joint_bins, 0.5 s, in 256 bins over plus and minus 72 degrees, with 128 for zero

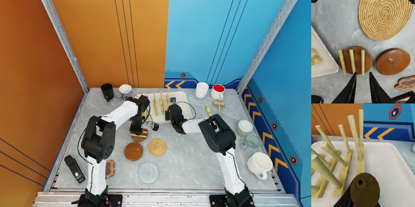R joints 31 132 77 27 20 12, 534 -48 36, 89 13 -44, 14 -99 -2, 18. L joints -24 115 91 -66 0 74, 344 147 67, -1 1 -100, -99 16 1, 28. Camera -129 51 874, 65 0 -76, 0 -100 0

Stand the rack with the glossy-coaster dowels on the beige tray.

128 128 127 129 128 128 0 128 128 128 128 128 128 78
